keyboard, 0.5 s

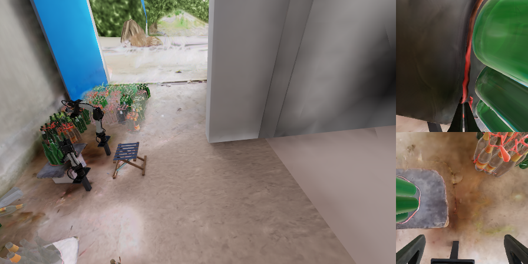R -1457 1166 1928, -48 88 0, -1 -1 100, 94. L -1395 1445 1542, -45 84 31, -76 -54 36, 3. Camera 1693, 0 58 82, 100 0 0

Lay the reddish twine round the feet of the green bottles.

L> z13
